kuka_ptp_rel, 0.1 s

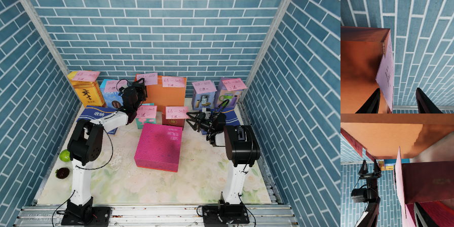R joints 0 116 50 59 -56 86, 458 -168 144, 56 83 -8, -6 -6 -100, 50. L joints -22 125 91 35 -10 -95, 610 87 261, 98 -21 1, 0 9 100, 53. Camera -121 -52 874, 64 -1 -77, -1 -100 1

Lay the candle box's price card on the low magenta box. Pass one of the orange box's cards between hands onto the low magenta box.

R: PTP_REL {A1 0.00, A2 -0.05, A3 -0.06, A4 0.07, A5 0.02, A6 0.00}
R: GRIP(49.8)
L: PTP_REL {A1 -0.04, A2 -0.01, A3 -0.06, A4 -0.05, A5 -0.15, A6 0.00}
L: GRIP(52.2)
